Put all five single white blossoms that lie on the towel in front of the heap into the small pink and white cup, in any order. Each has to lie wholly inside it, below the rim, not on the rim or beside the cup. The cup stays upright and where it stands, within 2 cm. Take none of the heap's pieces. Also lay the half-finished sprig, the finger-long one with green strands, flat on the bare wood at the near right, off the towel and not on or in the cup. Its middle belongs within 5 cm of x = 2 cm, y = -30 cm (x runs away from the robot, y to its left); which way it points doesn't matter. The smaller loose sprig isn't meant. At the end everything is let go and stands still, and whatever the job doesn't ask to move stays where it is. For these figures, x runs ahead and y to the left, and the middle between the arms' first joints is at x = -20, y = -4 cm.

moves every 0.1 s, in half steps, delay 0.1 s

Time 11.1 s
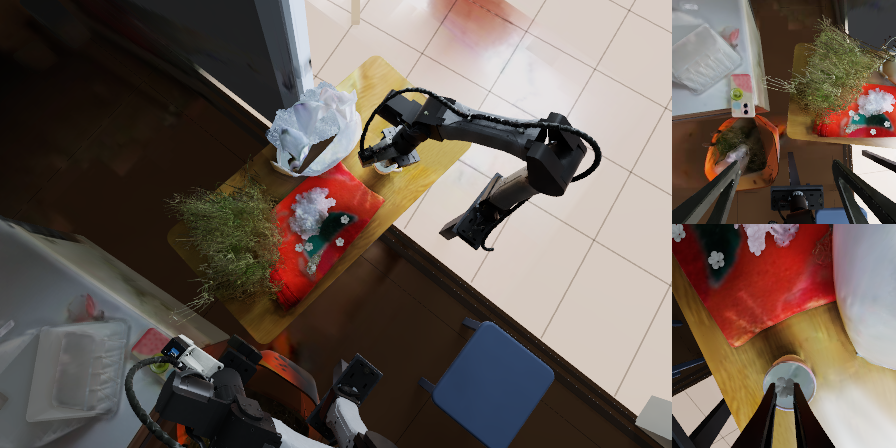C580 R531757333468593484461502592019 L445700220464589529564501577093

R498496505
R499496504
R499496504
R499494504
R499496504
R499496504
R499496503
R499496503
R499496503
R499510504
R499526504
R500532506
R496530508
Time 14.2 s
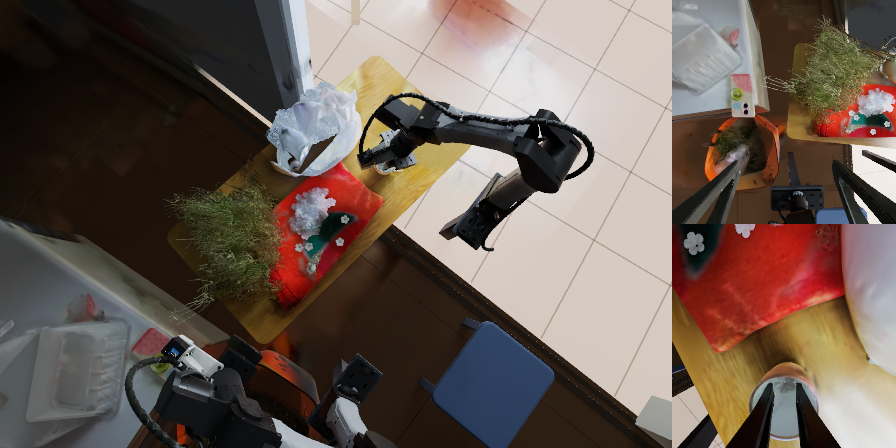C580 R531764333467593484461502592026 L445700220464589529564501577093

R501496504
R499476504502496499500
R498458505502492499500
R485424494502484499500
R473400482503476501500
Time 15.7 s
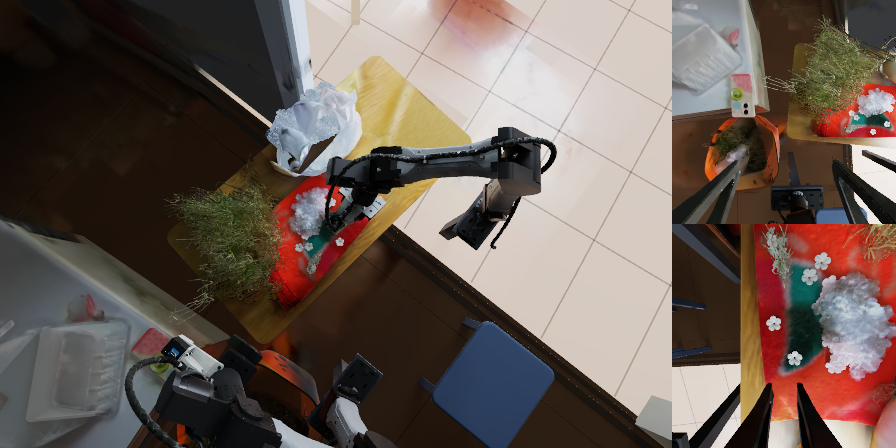C580 R510756297478593470426504568026 L445700220464589529564501577093

R481536500506504504500
R485532499506502504500
R489524499
R489518499
R491512499
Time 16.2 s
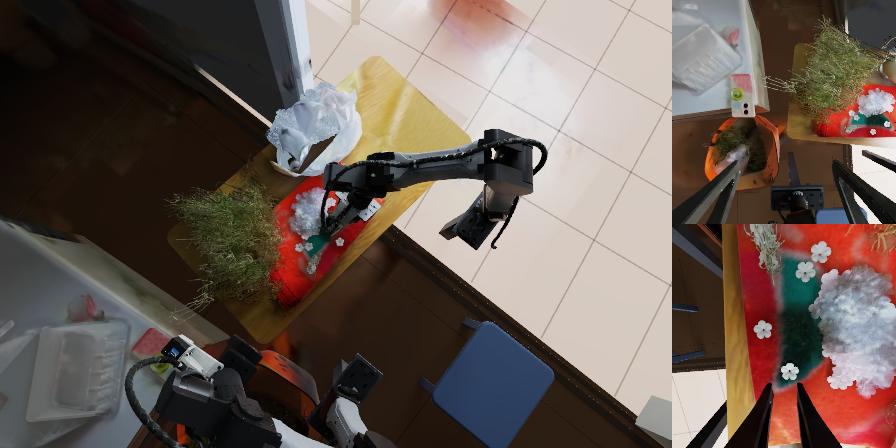C580 R508762297476593471427503569026 L445700220464589529564501577093

R492508501
R496506499
R497506499
R498506501
R498506501
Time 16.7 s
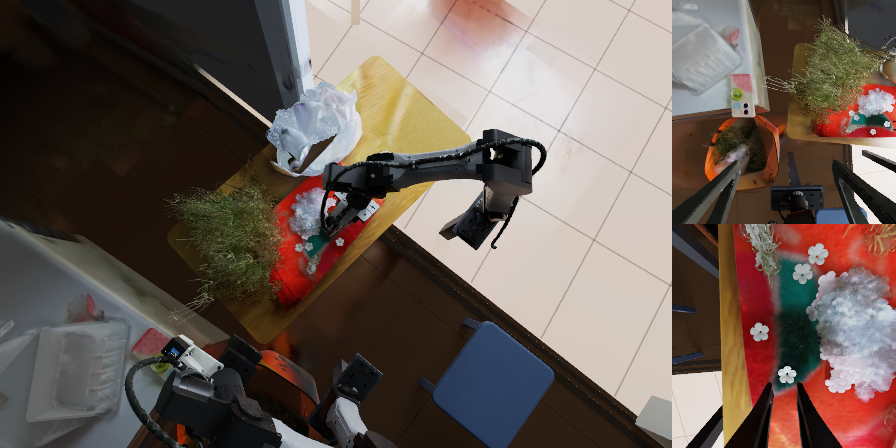C580 R507763297475593471428502569026 L445700220464589529564501577093

R500506500
R500506500
R500506500
R498506501
R497506499
R497504499
R497504499
R498502501
hold
R498516501502500499510
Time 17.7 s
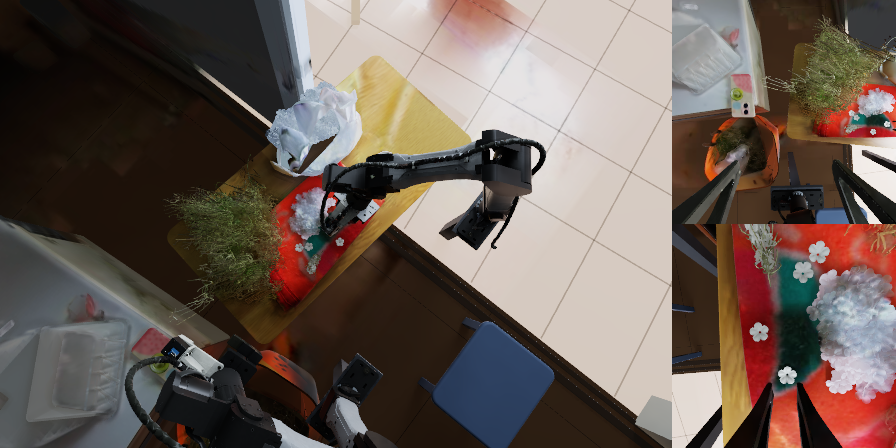C580 R507763297475593472428502569026 L445700220464589529564501577093

R496530499502500499510
R496536499502500499506
R494534500
R492520501
R492514501
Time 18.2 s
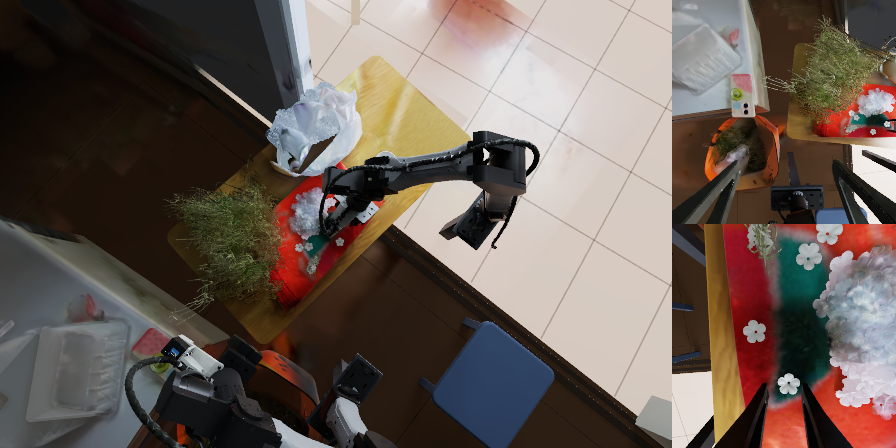C580 R507768297477593472428503569035 L445700220464589529564501577093

R492510501
R494508500
R494508500
R494508500
R496506499
R496508501
R496508501
R496506499
R496506499
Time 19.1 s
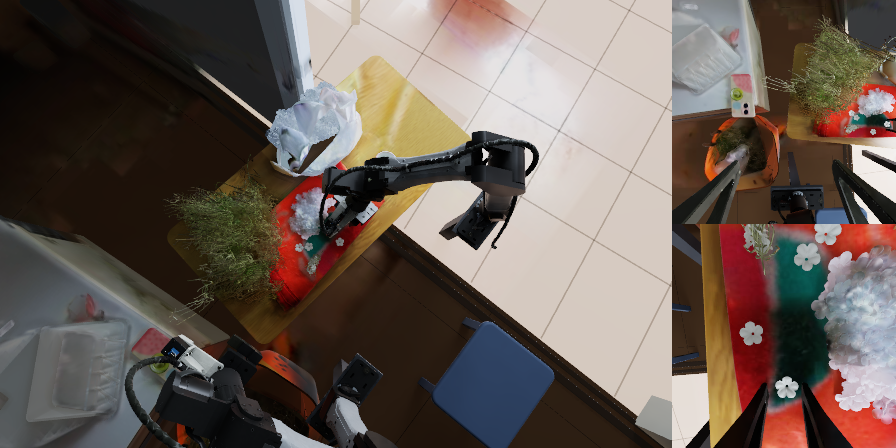C580 R507769297476593472428502569035 L445700220464589529564501577093

R496506499
R496506501
R496506499
R496506501
R496510501502500499495
R496512501502500499495
R496512501502500499495
R498512501502500499495
R500512500502500499495
R500512500501500497495
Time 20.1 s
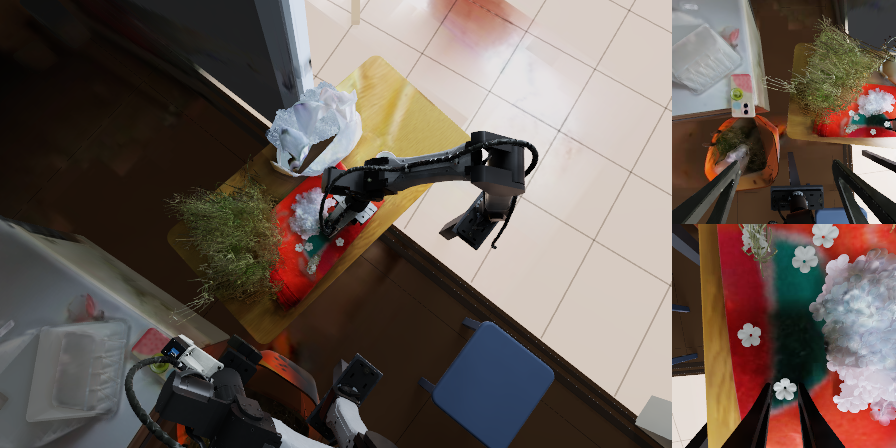C580 R506769297475593472428501569027 L445700220464589529564501577093

R502512499501500497495
R503512501501500497495
R504512501501500497495
R504512501502500495495
R506512500502500495495
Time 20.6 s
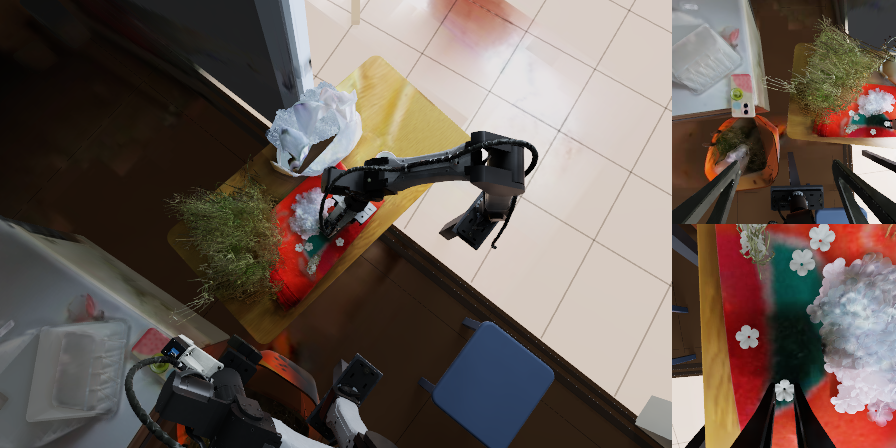C580 R505769297474592472428500569020 L445700220464589529564501577093

R506512500502500495495
R504486501502506495495
R504462501502510495508
R504418505502518495500
R503374509501526497500
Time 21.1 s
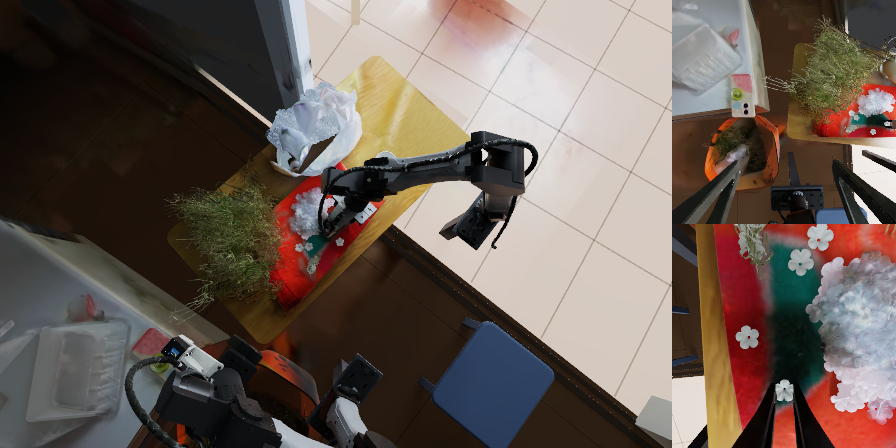C580 R506768297475593473429502571019 L445700220464589529564501577093

R532366544501530502500
R565380579501534504500
R604424610501536497500
R623464623502538493500
R623486616499532492500
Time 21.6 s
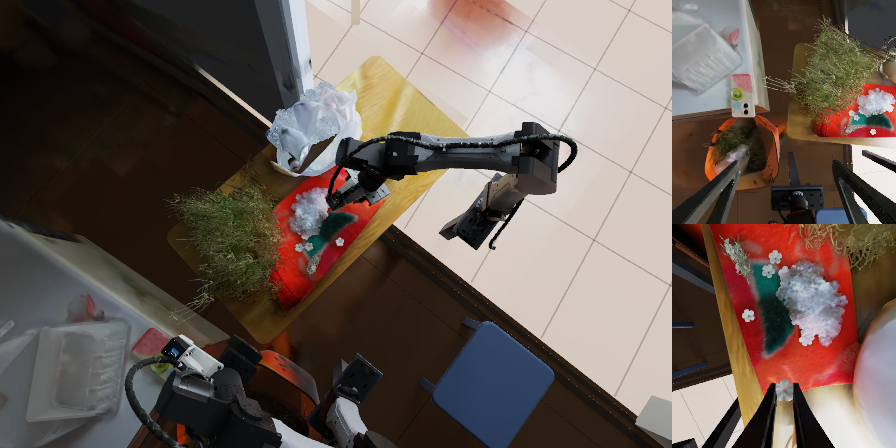C580 R513749310468592479446500584019 L445700220464589529564501577093

R615488606501526496500
R584498590500516500500
R560512568501508502500
R528524539
R507528521499492504500
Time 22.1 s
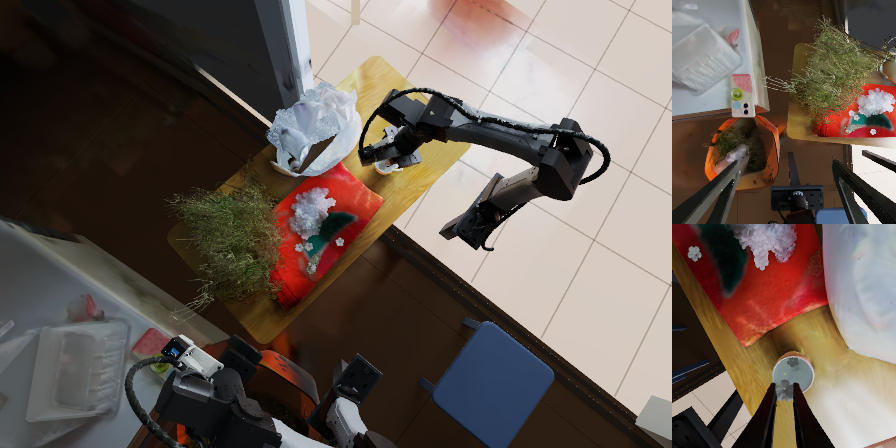C580 R532751332469594487465502594019 L445700220464589529564501577093

R489524510500490506500
R484522508498492507500
R485514505498494507500
R487508505500496506500
R490502501500498506500
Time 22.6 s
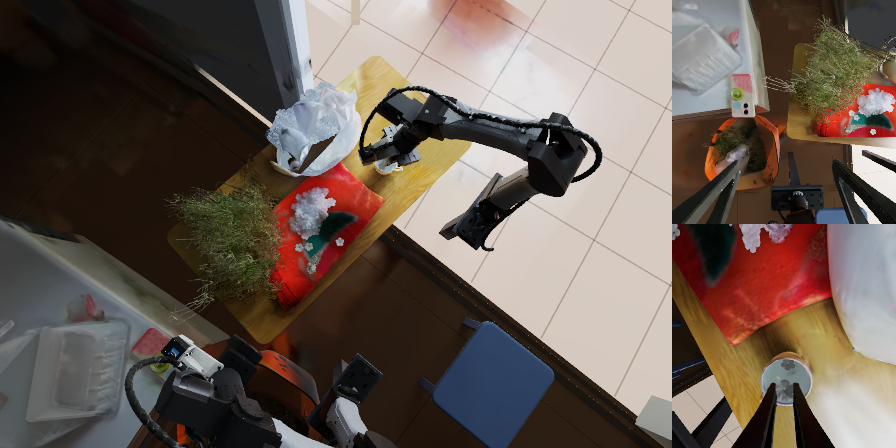C580 R532757334469594486462502593019 L445700220464589529564501577093

R493498498
R497496497
R499496496
R499496498
R499496496
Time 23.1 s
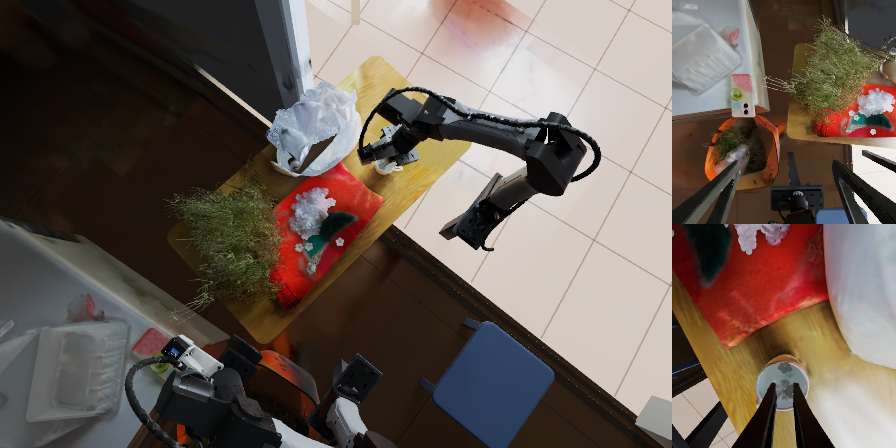C580 R531757334467594486462500593019 L445700220464589529564501577093

R499494496
R499494496
R499494496
R499494496
R499494496
R499494498
R499494498
R499510496
R499526496
R501534496
R499532498
R494518500
R490510501
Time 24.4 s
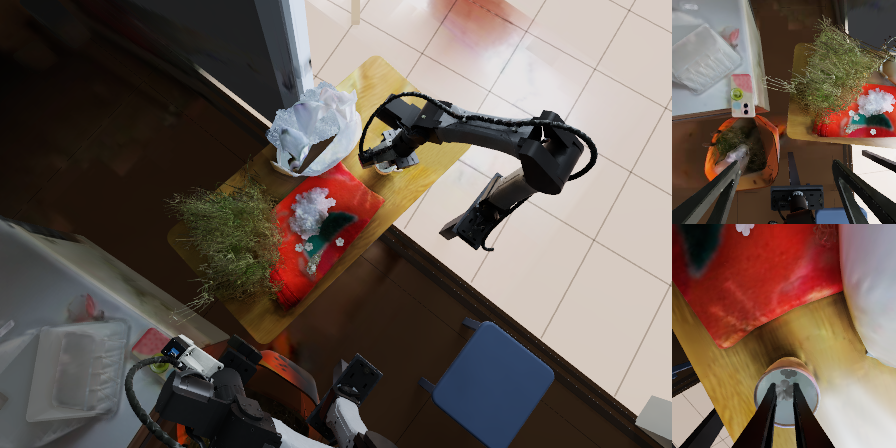C580 R532763333469594485462502593019 L445700220464589529564501577093

R492504501
R496502499
hold
hold
hold
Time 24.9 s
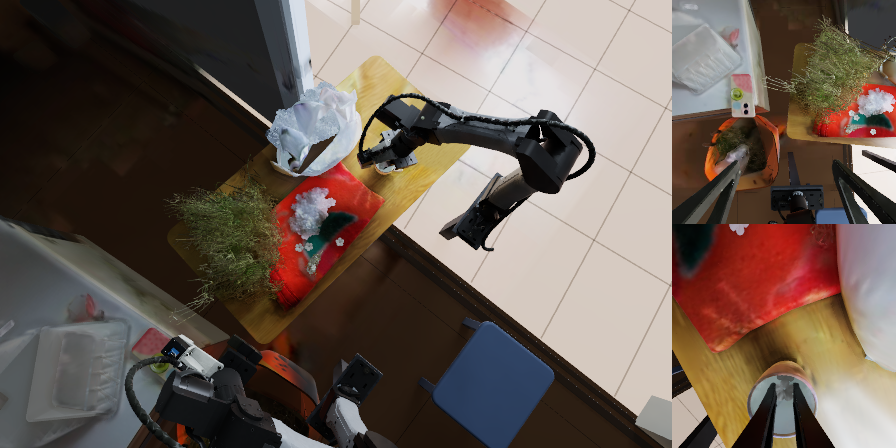C580 R531764334467593486462500593019 L445700220464589529564501577093

hold
hold
hold
hold
hold
